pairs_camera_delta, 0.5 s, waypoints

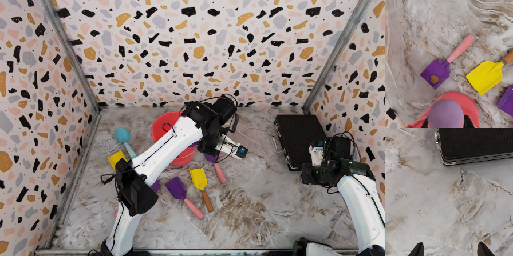R 427 175 790, 11 28 95, 99 6 -13, 49. L 85 74 776, 24 43 87, -45 84 -30, 22. Camera 876, 0 -65 -76

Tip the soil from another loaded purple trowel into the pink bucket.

R: position x=+0 y=+0 z=+0 rotation rx=-0.2 ry=-0.1 rz=-0.3 grip=+1 | L: position x=-35 y=-61 z=+17 rotation rx=-4.2 ry=+10.0 rz=-14.4 grip=-10
